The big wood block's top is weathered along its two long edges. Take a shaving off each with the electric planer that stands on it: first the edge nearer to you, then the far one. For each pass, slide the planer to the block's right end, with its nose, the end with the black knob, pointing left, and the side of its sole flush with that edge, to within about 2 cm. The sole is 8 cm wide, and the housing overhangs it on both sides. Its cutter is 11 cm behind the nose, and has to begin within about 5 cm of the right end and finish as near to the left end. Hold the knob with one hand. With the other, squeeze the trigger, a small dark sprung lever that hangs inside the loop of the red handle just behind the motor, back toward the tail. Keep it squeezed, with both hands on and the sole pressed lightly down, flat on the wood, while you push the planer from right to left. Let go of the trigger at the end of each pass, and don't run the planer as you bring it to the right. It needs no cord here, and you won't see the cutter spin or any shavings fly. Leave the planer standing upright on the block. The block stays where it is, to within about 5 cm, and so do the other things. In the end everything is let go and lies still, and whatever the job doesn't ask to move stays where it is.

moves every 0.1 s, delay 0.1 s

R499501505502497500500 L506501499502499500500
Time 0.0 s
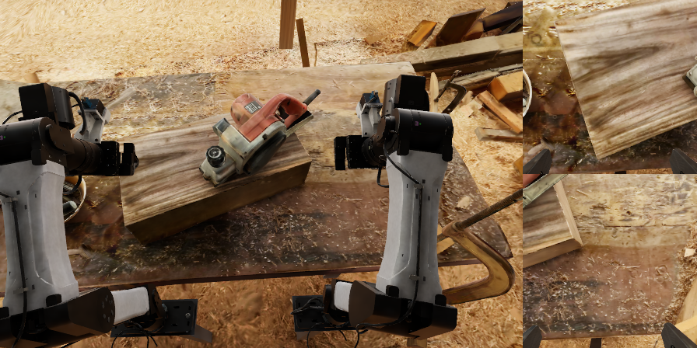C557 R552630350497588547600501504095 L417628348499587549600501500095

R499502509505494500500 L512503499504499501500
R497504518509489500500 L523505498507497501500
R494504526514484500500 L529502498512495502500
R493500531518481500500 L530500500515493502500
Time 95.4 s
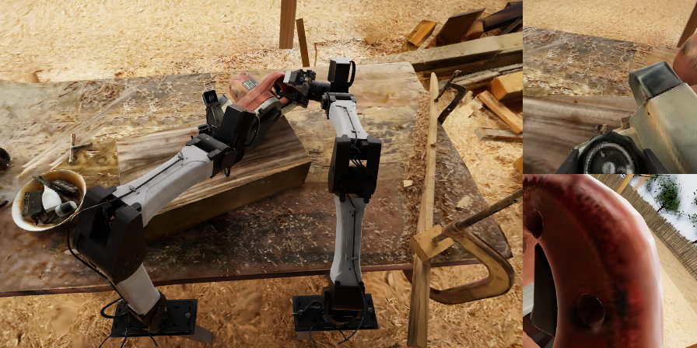C557 R511651438411516544527442577051 L464648394464543583593504538051

R522502510500508498490 L517509506501505496500
R517502508499506498490 L514509504501503497500
R513502507499505498490 L512509502501502498500
R510502506499504498490 L510510500501501499500
R508501505500503498490 L508510499500500500500
R505502504500502499490 L507509498500499500500
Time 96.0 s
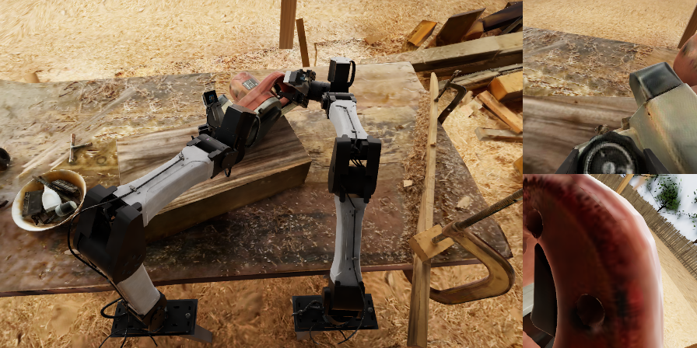C557 R511651438411516544527442577051 L464648394464543583592504538051

R503502504500501499490 L506508498500499500500
R500502503 L504508496500498501500
R499502502499500499490 L503509496
R499502502 L503509496
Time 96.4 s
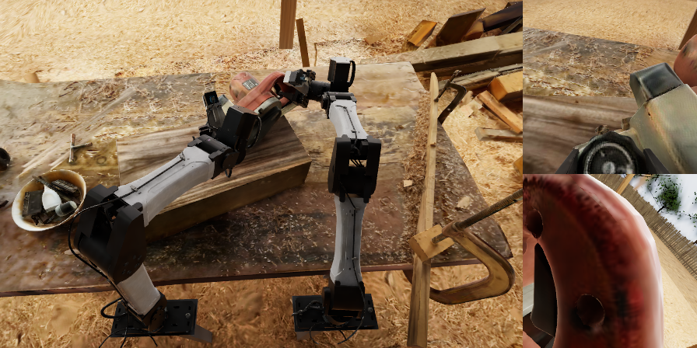C557 R511651438411516543527442577051 L465648394463542583592504539051

R499502502 L503509496
R500502502 L502508497
R500502503 L502508497
R500502503 L502508497
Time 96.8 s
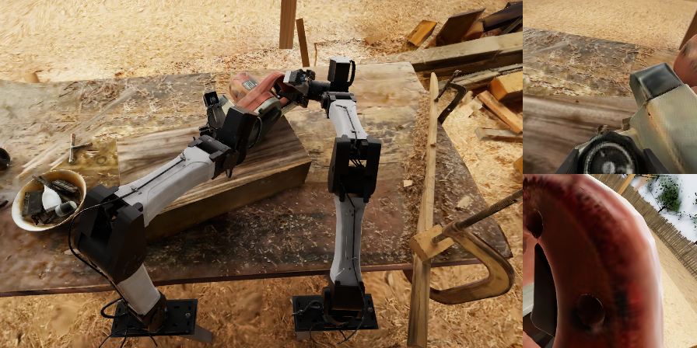C557 R511651438411517543526442577051 L465648393463542583592504539051

R500502502 L502508497
R500502502 L502508498
R500502502 L502508498
R500502502 L502508498
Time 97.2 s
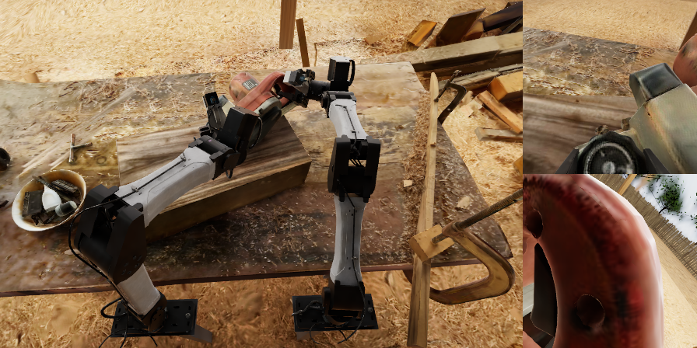C557 R510651438411517542526442577051 L465648393462542583592504540051

L502508498
L502508498
L502508498
L502508498
L502508498
L502509498
L501506499500499500514
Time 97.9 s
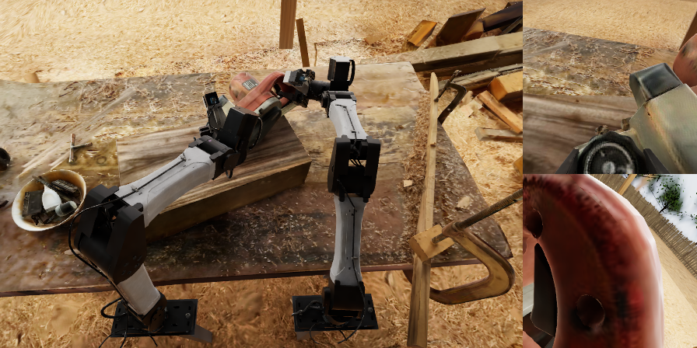C557 R510651438411517542525442577051 L465648393462541583592504540051

L500503500500500499512
L500503502506502500508
L502494508517503498500
L504490510523504499500
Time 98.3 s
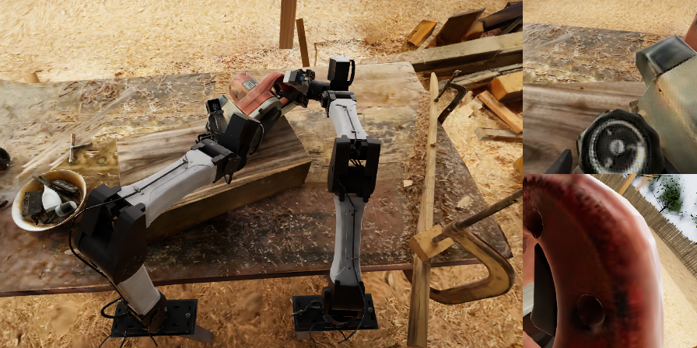C557 R510651438411517542525442577051 L464653390461544581592510539062

L504490510524505501500
L504488511519504501500
L504489511513503500500
L505489510508503499500
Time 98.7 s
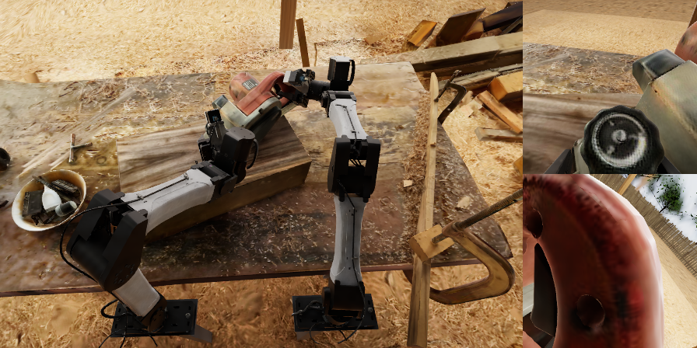C557 R510651438411517542525442577051 L464653390463528588593505537062

L505490509507503498500
L505491509507503497500
L505491509506502497500
L505491509506502496500
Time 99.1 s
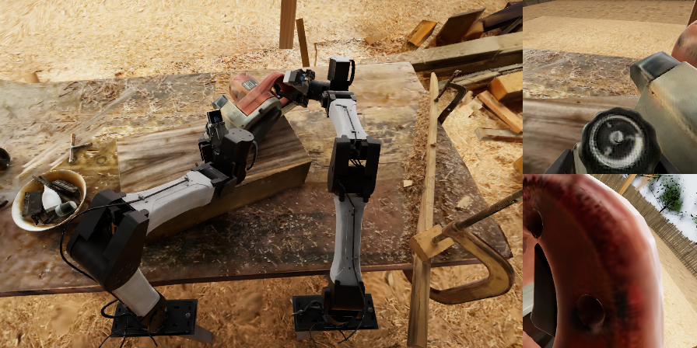C557 R510651438411517542525442577051 L464652390463526589593507536062

L505491508505502496500
L503492507505501496500
L502492505504500496500
L501492504504500497500
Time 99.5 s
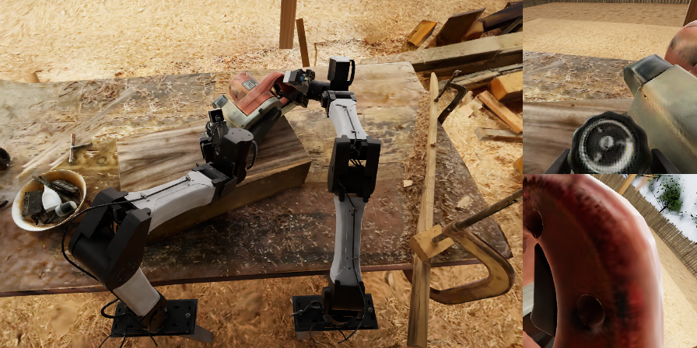C557 R510651438411517542525442577051 L466652392466525591594505534062

L500492502503499497500
L499493501503499498500
L499494501502499498500
L499494500
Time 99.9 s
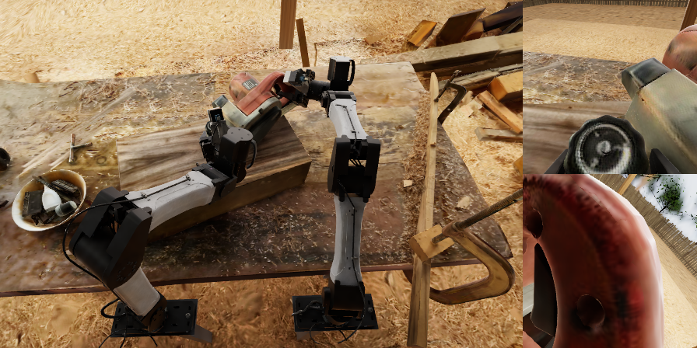C557 R510651438411517542525442577051 L466652392466524591594504534062

L499495500
L499496500
L499496500
L499496500
L500496500
L500496500
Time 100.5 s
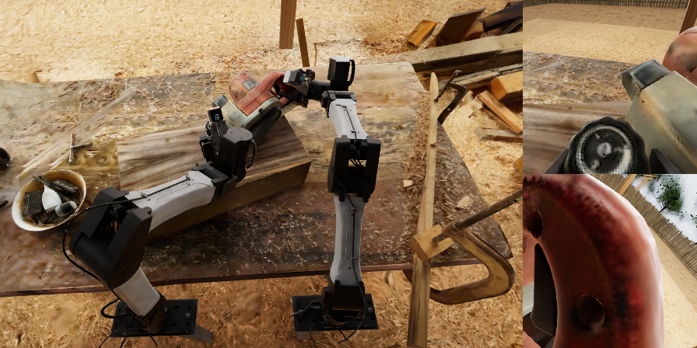C557 R510651438411517542525442577051 L466651393466524591594503534062

L499497500
L499498499
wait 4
L498498500500500501495
L496497501500500501495
